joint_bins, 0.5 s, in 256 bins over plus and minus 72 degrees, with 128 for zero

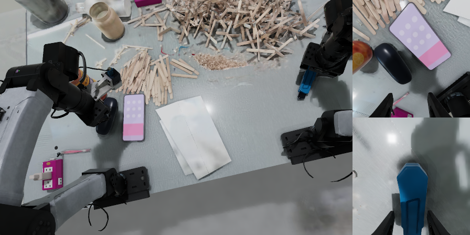R joints -14 81 38 -47 0 23, 197 -356 23, 1 0 -100, -60 -80 -1, 46. L joints -10 77 60 -74 0 46, 207 275 133, -1 0 -100, -83 -56 1, 48. Camera -3 3 705, 23 11 -97, -22 -96 -16

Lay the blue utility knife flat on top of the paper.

128 128 128 128 128 128 56 128 128 128 128 128 128 130
